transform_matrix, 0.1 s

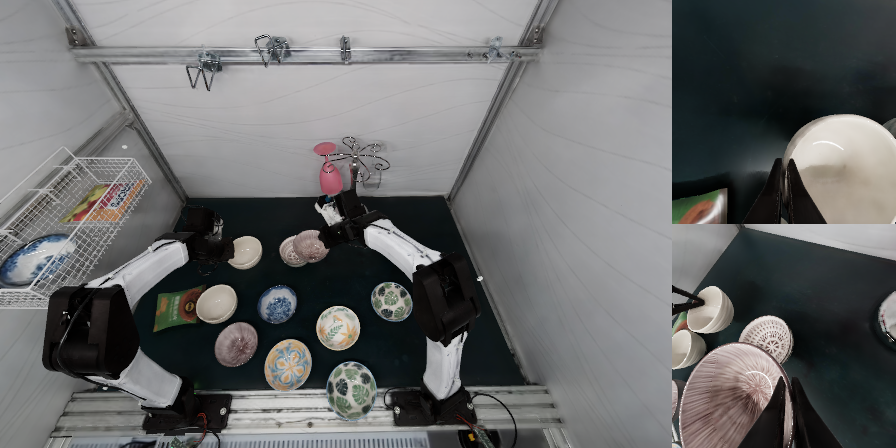R 436 -25 144, 38 57 -73, 60 -75 -28, 9. L 411 285 95, 48 -3 -88, 13 -99 11, 6. Camera -62 -61 798, 64 -1 -76, -1 -100 0
right matrix: 0.709 0.596 0.378 0.436 0.332 -0.754 0.566 -0.025 0.622 -0.276 -0.732 0.144; gripper: 0.009
left matrix: 0.867 0.128 0.481 0.411 0.164 -0.986 -0.032 0.285 0.471 0.106 -0.876 0.095; gripper: 0.006

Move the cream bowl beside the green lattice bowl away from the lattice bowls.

right matrix: 0.693 0.603 0.397 0.439 0.311 -0.745 0.590 -0.021 0.651 -0.285 -0.703 0.155; gripper: 0.000
left matrix: 0.864 0.123 0.488 0.413 0.161 -0.986 -0.038 0.285 0.476 0.111 -0.872 0.096; gripper: 0.000
